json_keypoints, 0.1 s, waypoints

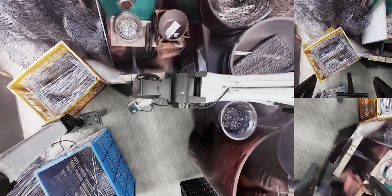R 75 -44 89, 9 28 -96, 89 40 20, 89. L 273 350 307, 47 0 -88, -3 -100 -2, 95. Camera 55 1 554, -2 -10 -99, -22 -97 10
{"right": {"points": [64.4, -77.9, 204.0, 26.7, -65.8, 78.3, 124.0, -22.4, 100.4]}, "left": {"points": [216.8, 349.7, 412.7, 271.4, 293.0, 305.6, 274.3, 407.5, 307.7]}}

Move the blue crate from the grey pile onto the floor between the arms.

{"right": {"points": [36.3, -48.5, 200.1, 3.5, -39.5, 74.4, 85.3, 15.9, 98.0]}}
